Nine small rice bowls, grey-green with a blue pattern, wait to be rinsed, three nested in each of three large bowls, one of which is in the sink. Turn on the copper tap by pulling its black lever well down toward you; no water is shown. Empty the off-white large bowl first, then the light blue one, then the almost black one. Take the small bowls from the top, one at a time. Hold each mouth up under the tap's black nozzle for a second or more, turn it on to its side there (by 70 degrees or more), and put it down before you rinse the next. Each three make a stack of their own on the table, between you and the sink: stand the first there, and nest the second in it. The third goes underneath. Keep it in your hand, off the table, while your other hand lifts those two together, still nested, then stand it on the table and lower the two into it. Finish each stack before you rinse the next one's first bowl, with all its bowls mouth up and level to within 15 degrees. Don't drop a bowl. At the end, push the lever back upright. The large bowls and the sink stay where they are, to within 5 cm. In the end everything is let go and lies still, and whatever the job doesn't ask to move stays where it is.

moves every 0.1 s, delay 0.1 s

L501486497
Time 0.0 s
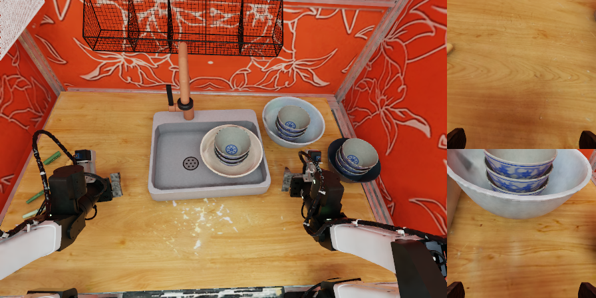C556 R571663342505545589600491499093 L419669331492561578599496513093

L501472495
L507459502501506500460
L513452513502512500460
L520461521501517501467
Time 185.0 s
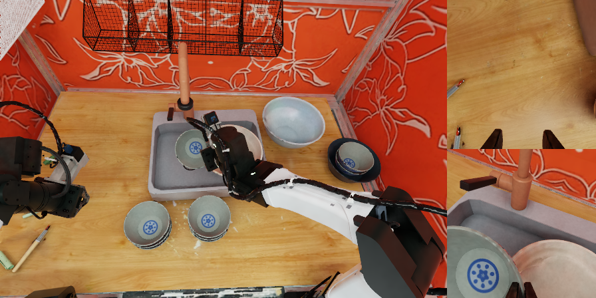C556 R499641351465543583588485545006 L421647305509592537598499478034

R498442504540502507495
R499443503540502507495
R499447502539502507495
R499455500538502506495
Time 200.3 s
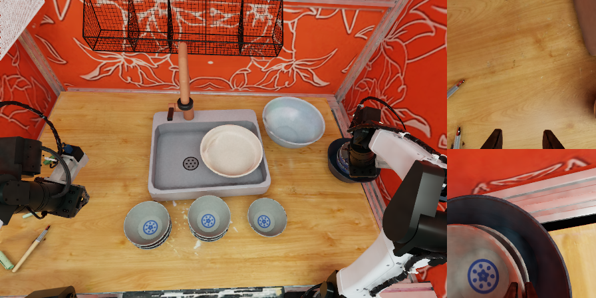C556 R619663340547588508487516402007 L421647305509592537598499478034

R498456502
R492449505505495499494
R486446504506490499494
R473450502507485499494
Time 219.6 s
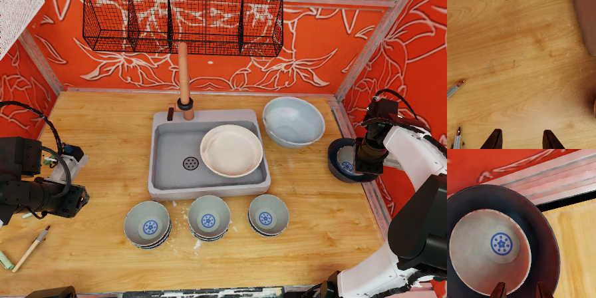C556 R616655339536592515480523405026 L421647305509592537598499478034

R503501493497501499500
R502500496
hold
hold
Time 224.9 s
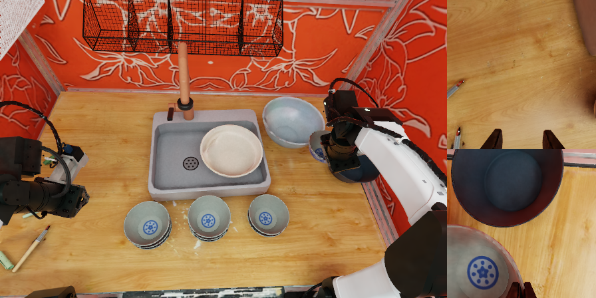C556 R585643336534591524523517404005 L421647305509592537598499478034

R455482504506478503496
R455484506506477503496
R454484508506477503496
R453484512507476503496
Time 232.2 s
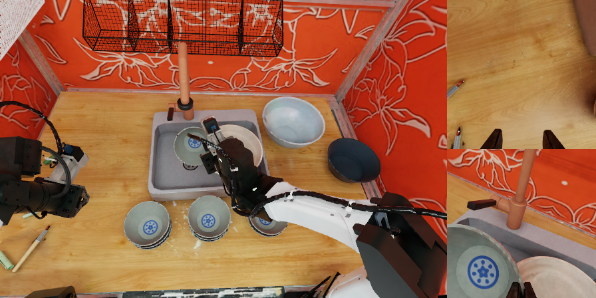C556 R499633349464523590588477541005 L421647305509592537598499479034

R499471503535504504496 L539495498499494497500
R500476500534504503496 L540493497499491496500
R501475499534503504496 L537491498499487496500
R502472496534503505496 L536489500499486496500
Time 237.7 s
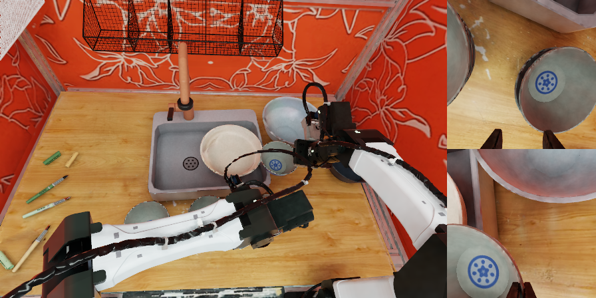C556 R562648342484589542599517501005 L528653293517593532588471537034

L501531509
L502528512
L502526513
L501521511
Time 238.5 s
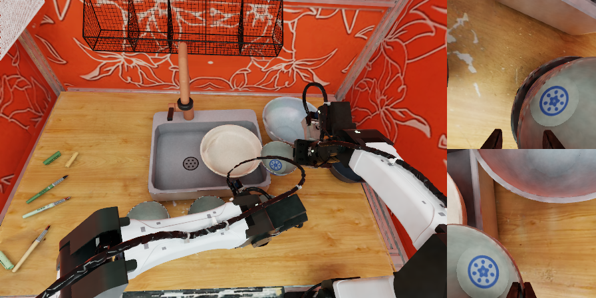C556 R562648342484589542599517501005 L530665297517593533589471537034

L497515506
L497514505
L497514505
L497516505
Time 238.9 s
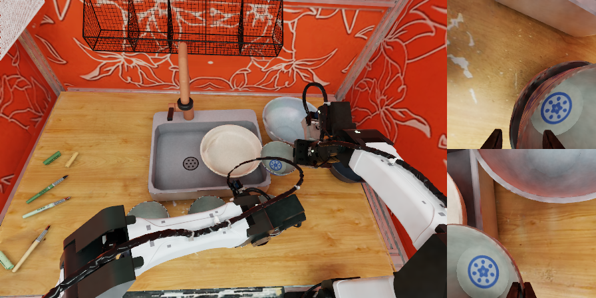C556 R562648342484589542599517501005 L531667298517593533588471536034

L496514505
L495512504
L495508503
L495508503
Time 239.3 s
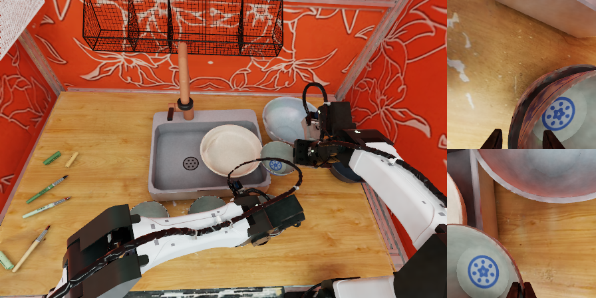C556 R562648342484589542599517501005 L531669298517593533588471536034

L495507502
L495508502
L496506502
L498503500
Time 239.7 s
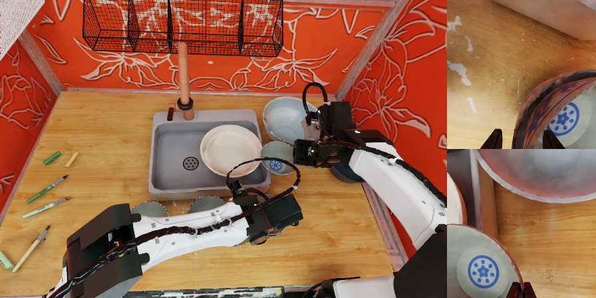C556 R562648342484589542599517501005 L530670299516593533589472537034

hold
L501501498
hold
hold
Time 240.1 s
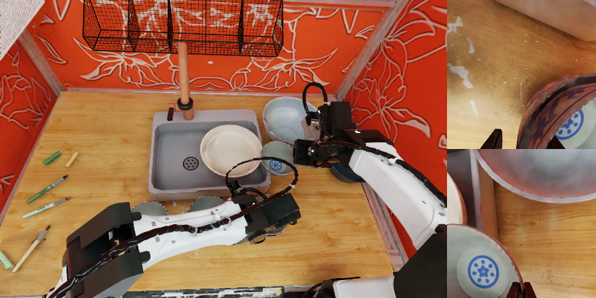C556 R562648342484589542599517501005 L530671299516593532589472537034

hold
hold
L500499500500500501466
L500499500500500501466
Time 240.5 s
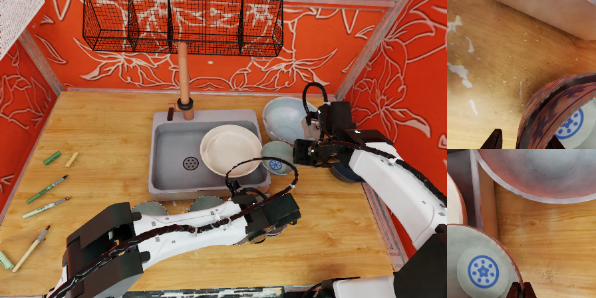C556 R562648342484589542599517501005 L530671299517593532589472536017

L499500499500500501484
L499500499500500501484
L499500499500500501484
hold
L498486499
L498471500
L497458497
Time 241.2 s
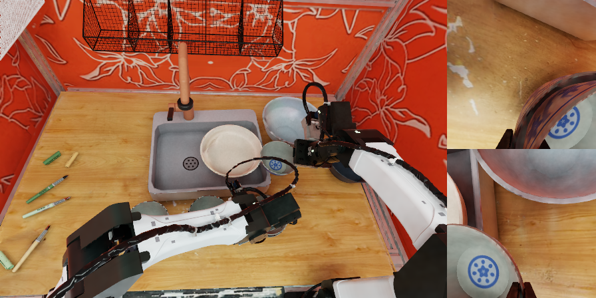C556 R562648342484589542599517501005 L528670299514594530590475537017

L499447496
L495447489502499495490
L489447481503499493490
L484448472503499492490
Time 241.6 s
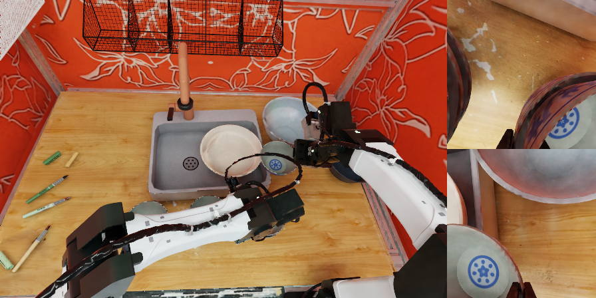C556 R562648342484589542599517501005 L525664296508596528591482537017

L481449467504499490490
R498500486 L479455468504499490490
R496499472 L478461470504498491490
R495500458 L478464472504497491490
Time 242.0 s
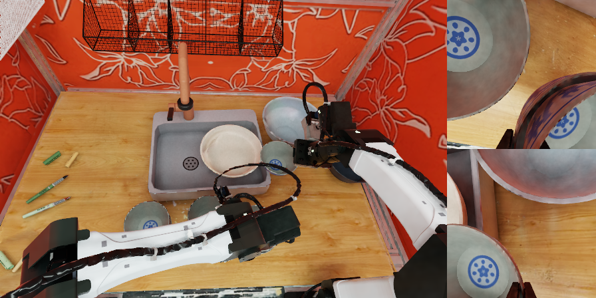C556 R562648341484589543599517501005 L517656283510596527592481535016

R495501449 L479464473504496491490
R493505448 L487468484505496491490
R492511447496500500496 L495473495505496491490
R492521449494501500496 L501479504505496492490
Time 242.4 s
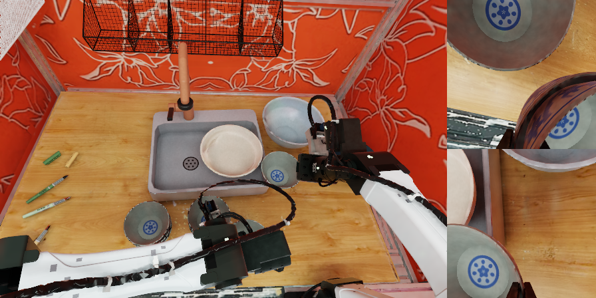C556 R561645327483587546598518503005 L512651275511596526591480535016

R492527450494501500496 L502482506505497493490
R491534456494502499496 L503482507505497493490
R490538461495502499496 L503482507506497492490
R494530475496503499496 L503483506505498493490
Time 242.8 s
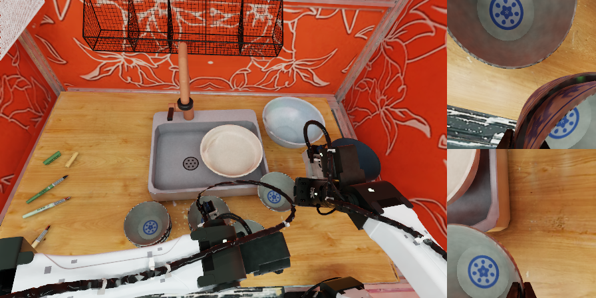C556 R557653314482588543598518505005 L511650275511596527591479537016

R496527483498504500496 L504486505504498493490
R496523489500504500496 L506492503502499495490
R495525488 L505498501
R496520490 L504501500
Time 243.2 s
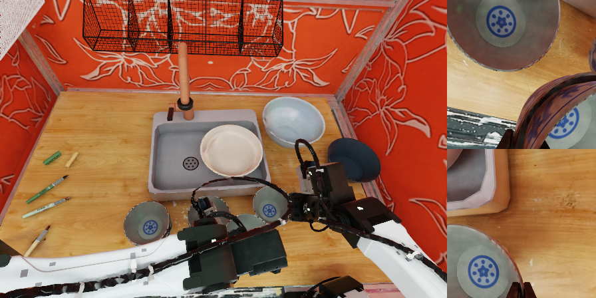C556 R555660309482589542598518504005 L511646276516594531589473537016

R498517493 L503502500
R499516495 L502502500
R499517494 L501502500
R500517493 L500502499
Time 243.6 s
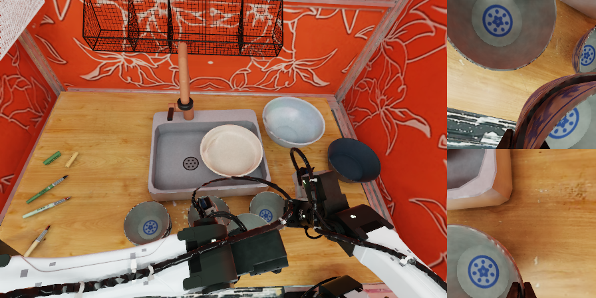C556 R554664307482589542598519503005 L512646277516594531588472537016

R500513494 L500502499
R501513496 L500502499
R501513496 L500502499
R502516496 L500502499
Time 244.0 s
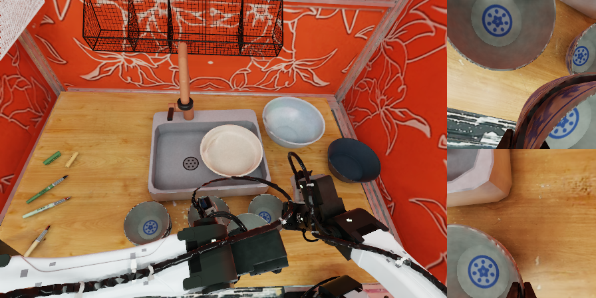C556 R554666307482589543598519503005 L512646277516594531588472537016

R502514495 L500502499
R502512495 L500502499
R502510496
R502510495
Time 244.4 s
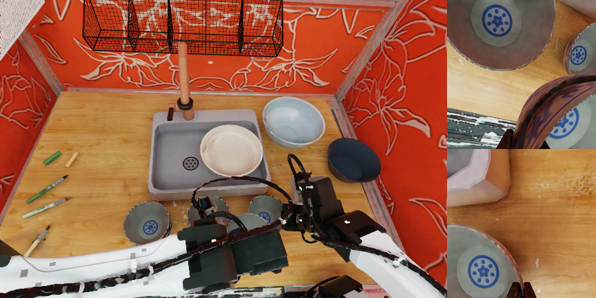C556 R554667307481588543598519503005 L512646277516594531588472537016

R502510495
R502509495
R501505497
R501502499
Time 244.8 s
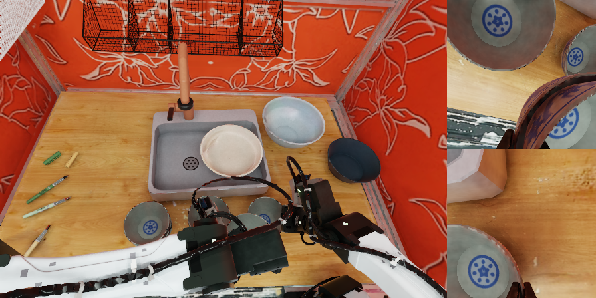C556 R554669306483589542598518502005 L512646277516594531588472537016

hold
hold
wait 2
R500500499499500500522
R500500499500500500522
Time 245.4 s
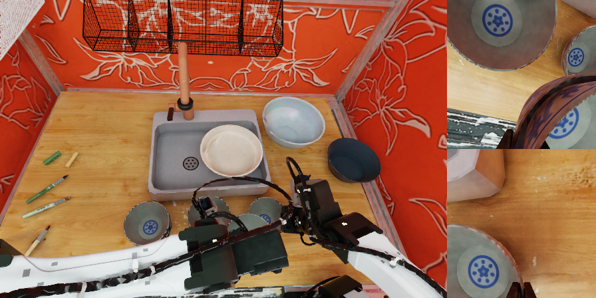C556 R554669306483589542598518502009 L512646277516594531588472537016

R500501499499500500517
R501501498
R501501498
R501501497
R501501497
R500501498
R500501498
R500501498
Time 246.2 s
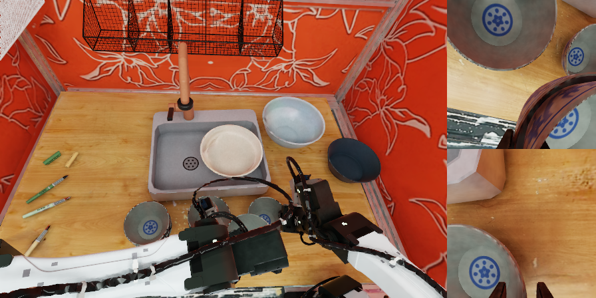C556 R554669306483589542598518501026 L512646276516594531589472537016

hold
hold
hold
hold
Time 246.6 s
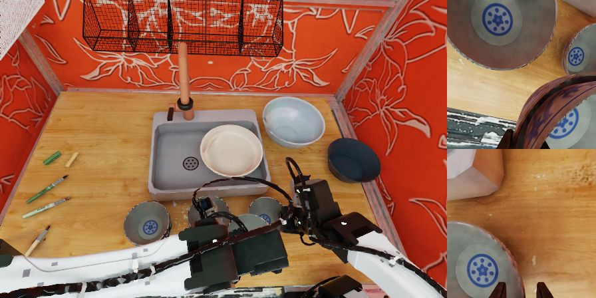C556 R555670306483590541598518501026 L512646276516594531589472537016

hold
R500485497
R501472493
R506461493501496498500
R511460492500493496500
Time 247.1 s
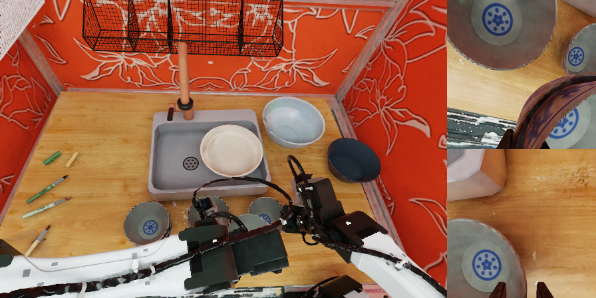C556 R554662305482588543598518502026 L512646276516594531589472537016

R523473494497491493500 L508501510
R533483497495489491500 L517501520
R537489501495486490500 L525501529
R535490504496483491500 L528497536
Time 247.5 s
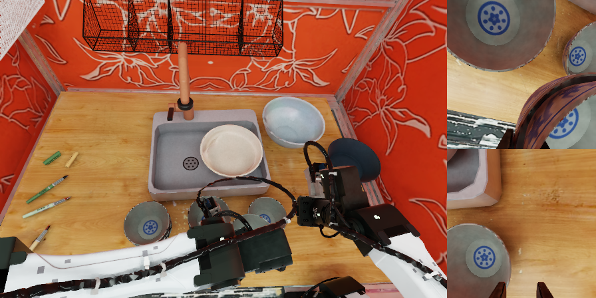C556 R564653307487590542599512506026 L516649279514594530589475537016

R532489506497481492512 L527494537
R531488507498480492512 L527493536502501498490
R530486508499480492507 L527494534
R530486509499480492500 L526496533
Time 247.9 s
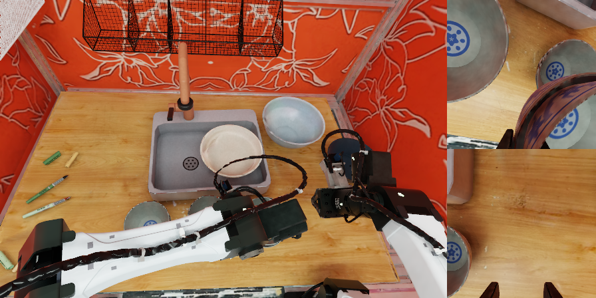C556 R577649311490592539598503517037 L524649290515594531589473538016

R518491504498484495500 L520507529
R506497500498488497500 L515516524
R498501496499491500500 L508513516
R496501496499494501500 L508514511
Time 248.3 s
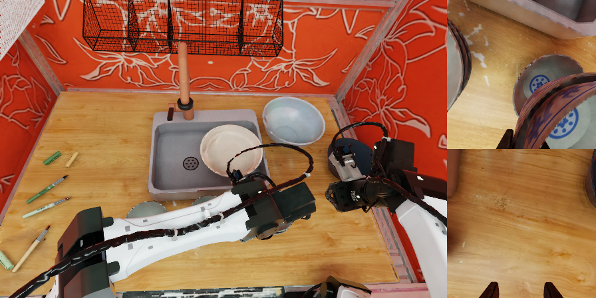C556 R582647313491593537596498527038 L528655297512595530590476538016

R497501497499496501500 L508512509501501496490
R497501498 L507513509501500496490
R498501498 L505511508501500497490
L505510508501500497490
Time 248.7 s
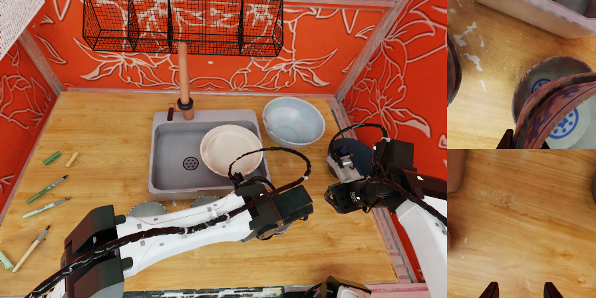C556 R581647313490593536595499531038 L530659297513594530590476537016

L504509508501500497490
L503510508501500497490
L503510508
L503509508501499497490
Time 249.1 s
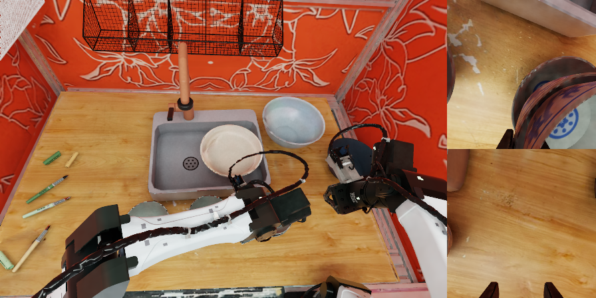C556 R581647312489593536595499531038 L530662297514594531590475537016

L503509507
L502509507
L501507507
L501505506
